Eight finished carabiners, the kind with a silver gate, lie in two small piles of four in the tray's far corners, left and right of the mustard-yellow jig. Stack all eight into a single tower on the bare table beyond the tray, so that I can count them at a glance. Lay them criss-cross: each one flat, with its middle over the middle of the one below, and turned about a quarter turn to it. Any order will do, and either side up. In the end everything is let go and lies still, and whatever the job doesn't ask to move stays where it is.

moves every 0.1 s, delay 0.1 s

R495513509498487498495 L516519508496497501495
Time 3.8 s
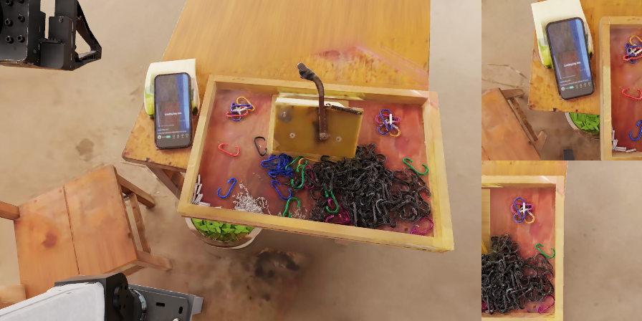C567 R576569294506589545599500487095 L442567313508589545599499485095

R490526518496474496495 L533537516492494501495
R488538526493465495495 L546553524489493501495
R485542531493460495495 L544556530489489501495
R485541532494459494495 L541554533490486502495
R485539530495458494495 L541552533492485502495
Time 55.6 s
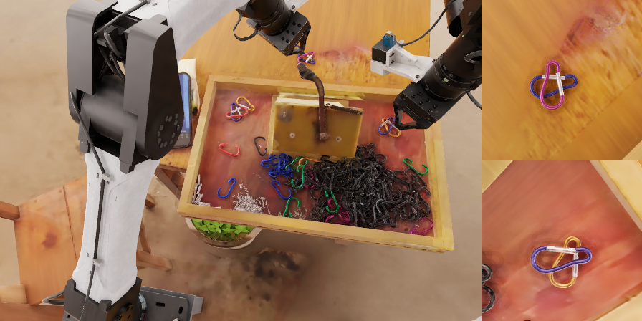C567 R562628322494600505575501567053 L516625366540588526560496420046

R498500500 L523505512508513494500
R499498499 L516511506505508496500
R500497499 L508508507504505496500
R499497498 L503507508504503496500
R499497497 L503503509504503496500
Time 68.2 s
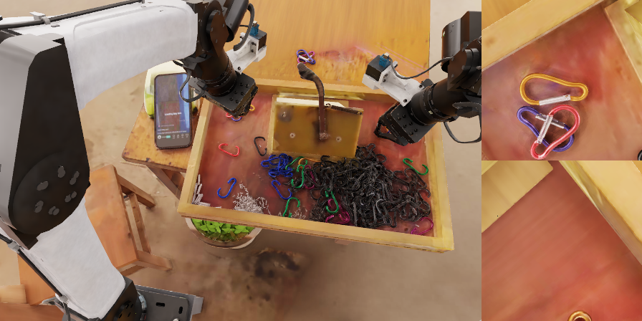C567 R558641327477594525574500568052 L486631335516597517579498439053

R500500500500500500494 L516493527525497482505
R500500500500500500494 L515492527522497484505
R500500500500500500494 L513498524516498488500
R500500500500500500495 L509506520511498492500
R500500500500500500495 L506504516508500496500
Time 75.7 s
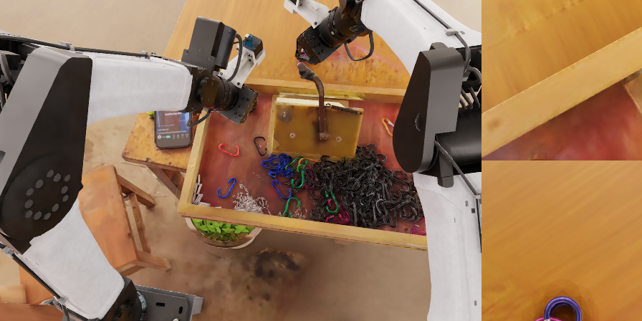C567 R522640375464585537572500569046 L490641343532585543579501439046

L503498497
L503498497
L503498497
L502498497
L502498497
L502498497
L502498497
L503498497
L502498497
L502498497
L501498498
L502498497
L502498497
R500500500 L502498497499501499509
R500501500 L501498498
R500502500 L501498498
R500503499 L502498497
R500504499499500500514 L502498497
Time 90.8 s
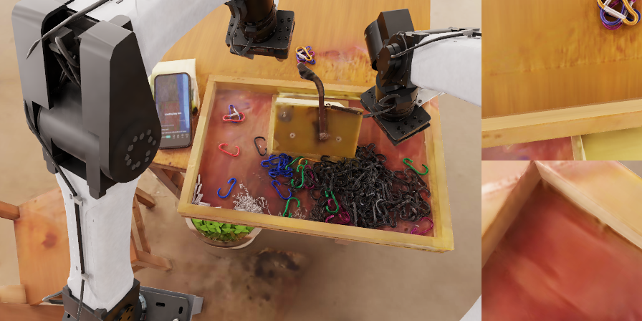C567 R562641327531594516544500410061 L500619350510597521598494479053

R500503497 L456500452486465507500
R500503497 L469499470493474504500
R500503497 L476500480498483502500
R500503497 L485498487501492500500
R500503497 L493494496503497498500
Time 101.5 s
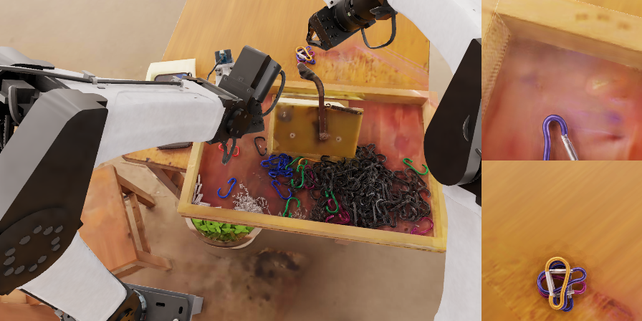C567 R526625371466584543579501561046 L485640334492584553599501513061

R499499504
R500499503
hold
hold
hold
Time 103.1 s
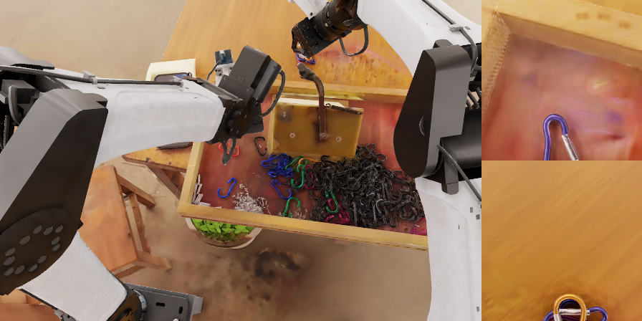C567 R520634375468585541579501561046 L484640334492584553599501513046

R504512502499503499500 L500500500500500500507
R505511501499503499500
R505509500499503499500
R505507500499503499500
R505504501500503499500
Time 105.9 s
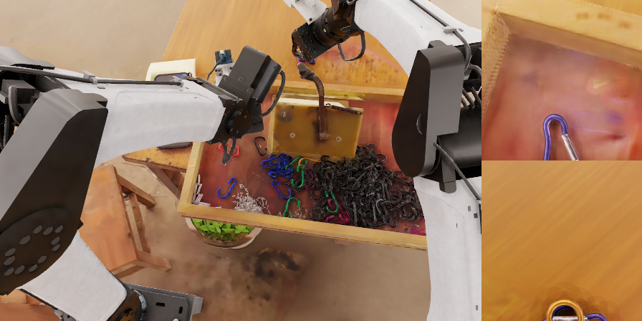C567 R521638376469585542581500559046 L484640334492584553599501513046

R502500499
R502501499
hold
hold
R502500499
R502500499
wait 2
R502501499 L500500500500500500509
R502502499
R502503499
R501503498
R501503499500500499514
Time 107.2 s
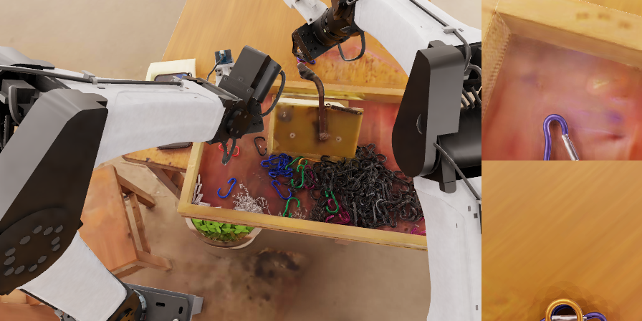C567 R521638376470586542581500559046 L484640334492584553599501513046

R501501500501500500513
R501498502501500500508
R501497502
R500495503
R500495503
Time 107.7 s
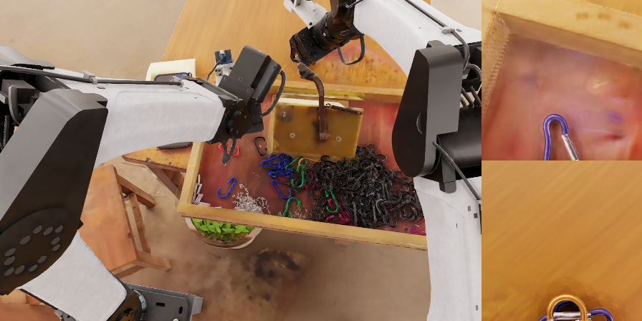C567 R521640375470586540581501559059 L484640334492584553599501513046

R499495503
R500495503
R500495503
R500495503
R498483503504500502500
R496470505506499503500
R501464505508500504500 L502482502502500499500
R505457506509501505500 L503464505503500498500
R506452501508499504500 L507452510504503498500
R508448498507498503500 L512441517505505497500
R516447490506503502505 L521445526503517497500
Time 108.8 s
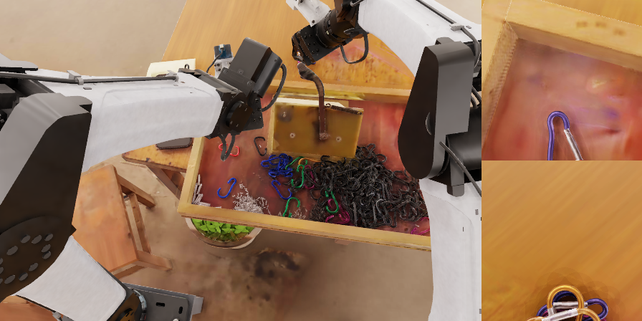C567 R522636374469585542582501558059 L485635335492584553599502512046

R522449480504508501505 L525455529500528499500
R533453465502513500509 L529459534499536500500
R543453460502516499507 L533461537499541501500
R550456452501519499510 L540465538499544501500
R553459450500520498507 L543469537498546500500
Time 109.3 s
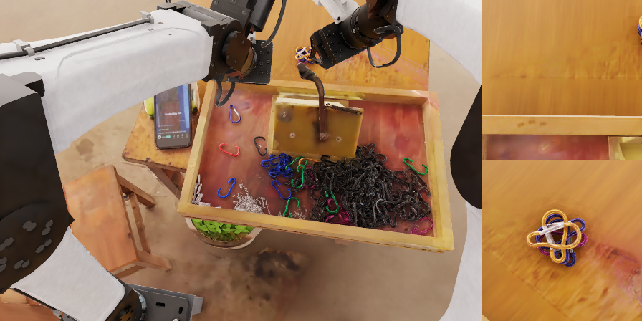C567 R533626361475587542588502548071 L494617349510583555598501481046

R552462449500519498510 L548482535498544500500
R550465449500519498507 L552493534498542500500
R546469449499518498509 L555512525498539500500
R543472450498517498506 L557525518498536499500
R537476456498514498507 L548526511499527498500
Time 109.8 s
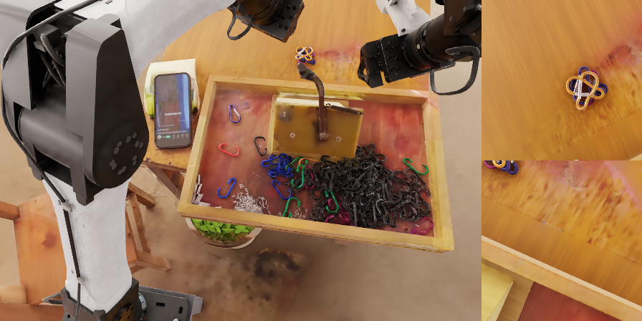C567 R553615340488589543597501525086 L511614367532584545579502439046

R532479460498512498500 L540519511501519496500
R526484466498510498500 L528513504501512496500
R521486470498508499500 L518510500501508496500
R515488477498506499500 L508505501502504496500
R511489482499504499500 L503502505502502496500
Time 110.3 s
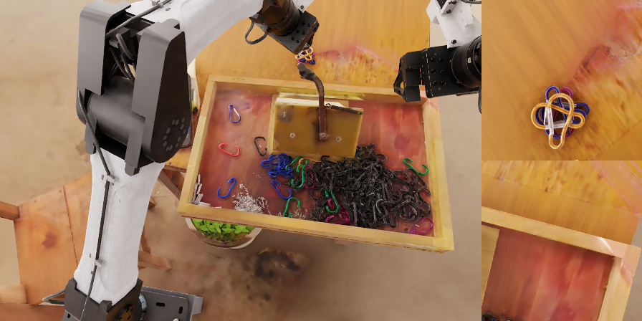C567 R564610328495591542599500511091 L519626369537586535568501427046

R506491488 L504498505502502495500
R503491491 L507492507503502495500
R500496496 L507492506503503495500
R497500499501500500500 L507493505503503495500
R498499500 L507493505503502495500
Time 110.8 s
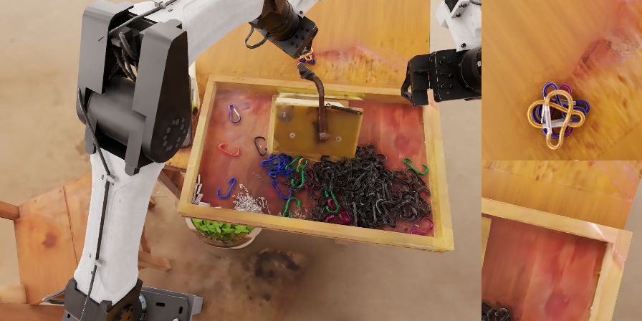C567 R566610326496592540600500509091 L519628369537586535568501427046

R499497501 L507493505502502495500
R500497501 L506493504502502495500
R500497501 L506492504502502495500
R500497501 L506492504502502495500
R499497501 L506492504502502495500
R499497500 L506492504502502495500
R500497500 L506492504502502496500
R499497500 L505493504502502496500
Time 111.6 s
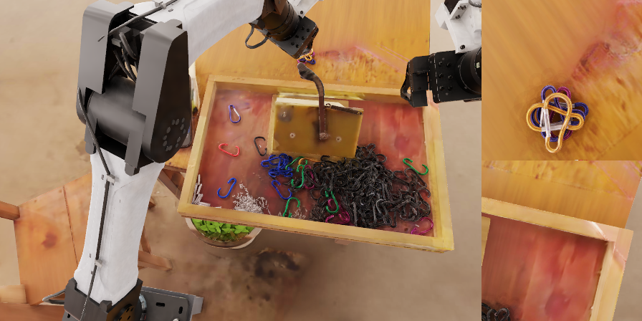C567 R566611326496592540600500508091 L520628369538585535567500426046

R499496500 L503494504502501497500
R500496500 L503494504502501498500
R500496500 L502495503
R499496500 L501495503
R499496500 L501496503
R500496500 L501495503
R500496500 L501495503
R499496500 L501495503
R499496500 L501495503
R500496500 L501495503
R500496500 L501495503
R499496500 L501496503
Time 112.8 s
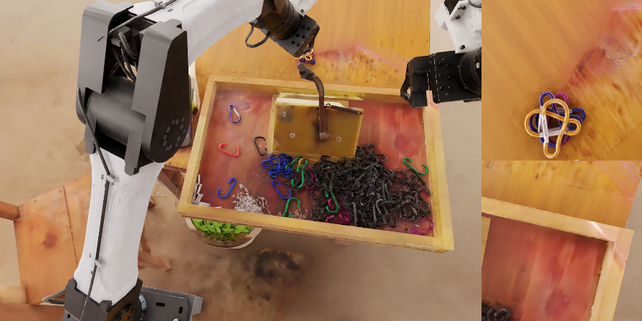C567 R566611326496592540600500508091 L520627369540585535567500425046

R499496500 L502496502
R499496500 L502496502
R499496500 L502496501
R500496500 L502497501
R500496500 L502497501
R499496500 L502497501
R499496500 L502497501
R500496500 L501497501
R500496500 L501497501
R499496500 L502497501
R499496500 L502497501
R500496500 L510500505501501499500
R500496500 L519503508501503499500
R499496500 L518504507
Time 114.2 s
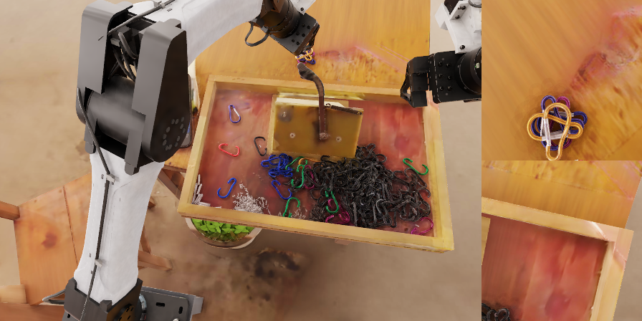C567 R566611326496592540600500508091 L521626371541583537566500425046

R500496500 L514514503498502501500
R500496500 L510521498496502502500
R500496500 L510518497496502502500
R499496500 L509519495497502502500
R499496500 L507518493497502501500
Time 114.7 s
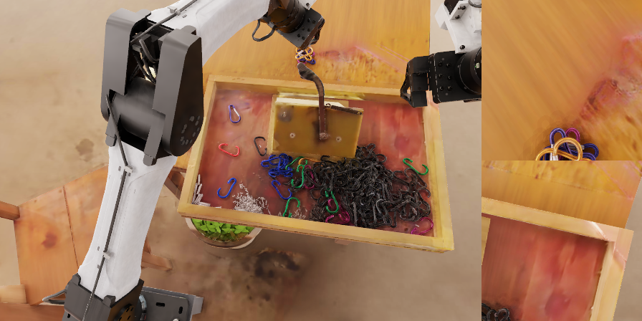C567 R566611326496592540600500508091 L524629376542582538566500425046

R500496500 L507516493
R500496500 L506518493
R499496500 L504520494
R500496500 L501519496498500502500
R500496500 L500517498
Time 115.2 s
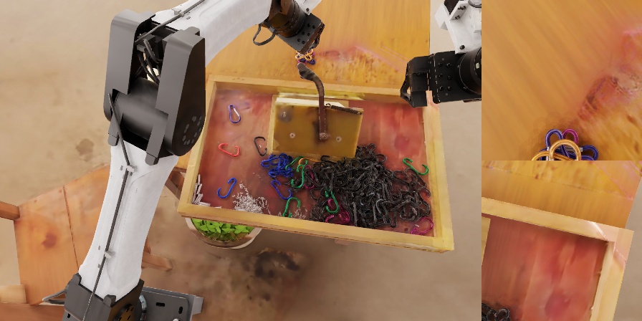C567 R566611326496592540600500508091 L524632375543583537565500424046

R499496500 L499517498
R499496500 L499517497
R500496500 L500516496497500502500
R500496500 L501515496497500502500
R499496500 L501514496
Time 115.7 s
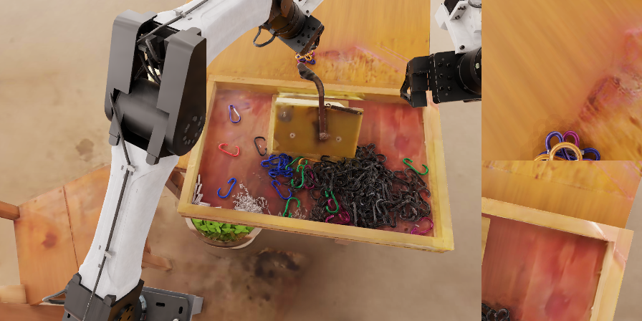C567 R566611326496592540600500508091 L524633376543582537565500424046

R499496500 L501511496
R500496500 L501509496
R499496500 L501508497
R500496500 L501508497
R499496500 L501508496
R500496500 L501508496
R500496500 L501508496
R500496500 L501508497
R499496500 L501508496
R500496500 L501508496
R499496500 L501508497
R499496500 L501510496
R500496500 L501511496
R500496500 L501511496
R499496500 L501511496
R499496500 L501511496
R499496500 L501511496
R500496500 L501511496
R500496500 L501511496
R500497500 L501511496
R499497500 L501511496
R499497500 L501511496
R500497500 L501510496
R500497500 L500509497
R500497500 L500508498
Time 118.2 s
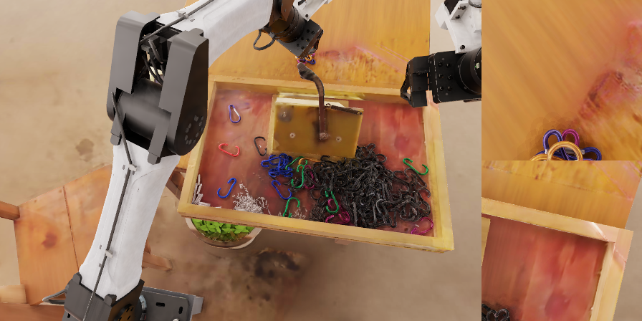C567 R566611326496591540600500508091 L524635375542583536565499424046

R499497500 L500508498
R500497500 L500507498
R500497500 L500507498
R500498500 L501507498
R499498500 L501507498
R500498500 L500507498
R500498500 L500506498
R499498500 L500506498
R499498500 L500506498
R500498500 L500506498
R500498500 L500506498
L501506498
R500498500 L500505498
L500505499
L499505499
L499505499
L500505499
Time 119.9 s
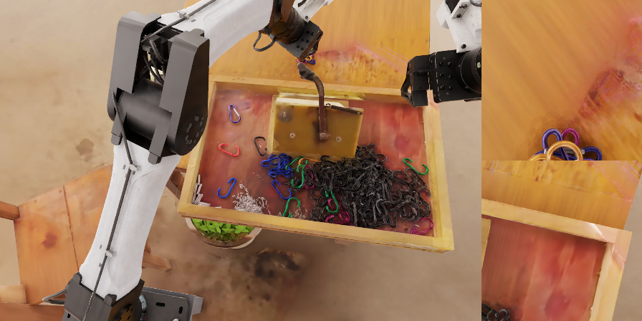C567 R566610326496591541600500508091 L524636375542583536565499424046

L500505499
L500504499
L500504499
L500504499
L500504499
L500504499
L500504499
L501504498
L500503498
L501502498
L501501499500500500514
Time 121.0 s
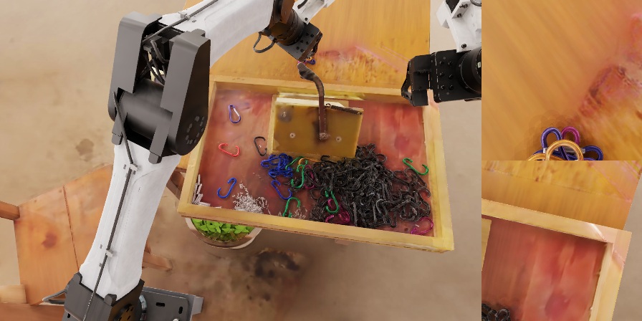C567 R566610326497591541600500508091 L524637375542584535565499424046

L501499499501500500513
L502499499501500500508
hold
L502495500
L502495501
